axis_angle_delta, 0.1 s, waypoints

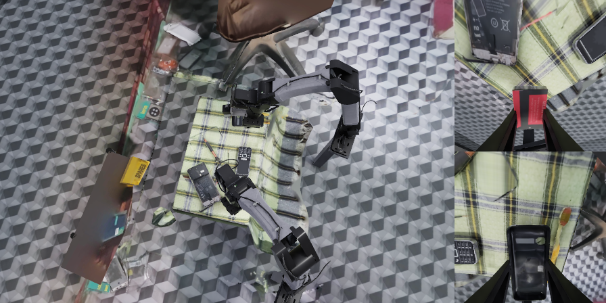R 381 -181 53, 19 4 -98, 34 -94 3, 54. L 291 138 69, 1 0 -100, -49 -87 -1, 38. Camera 249 327 1296, 12 -27 -95, -92 -40 0

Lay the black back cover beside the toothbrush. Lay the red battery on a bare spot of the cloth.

right position: -1.1 -0.5 -2.4; rotation: 0.09 -0.37 -0.92 6.0; gripper: 4.7
left position: -1.0 2.7 -1.5; rotation: -0.02 -0.16 0.99 30.6; gripper: 3.3
